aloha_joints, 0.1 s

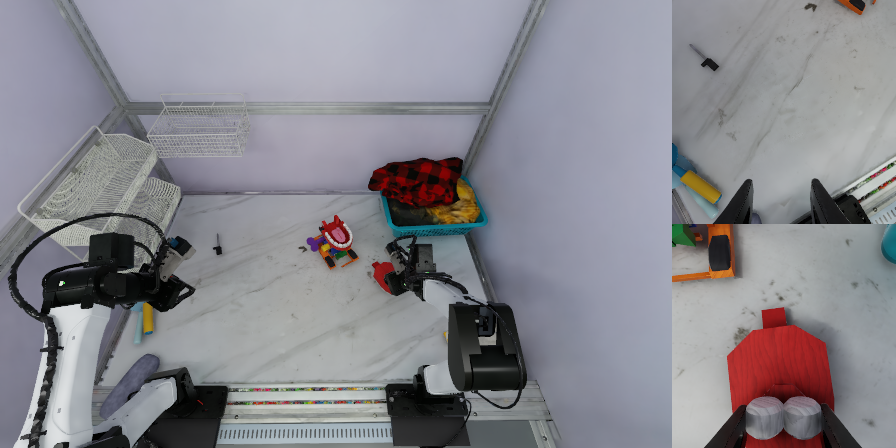R joints 1 84 37 -10 -14 -21, 332 -261 53, 51 23 -82, 43 -90 1, 49. L joints 11 56 70 -80 19 36, 205 283 251, 43 -25 -87, -50 -87 0, 39. Camera -105 -70 883, 62 -1 -79, -1 -100 1
[0.183, 0.981, 1.215, -1.388, 0.339, 0.635, 0.42, 0.009, 1.464, 0.650, -0.178, -0.242, -0.363, 0.53]

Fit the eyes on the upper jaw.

[0.183, 0.981, 1.215, -1.388, 0.339, 0.635, 0.42, 0.008, 1.486, 0.636, -0.226, -0.269, -0.411, 0.04]
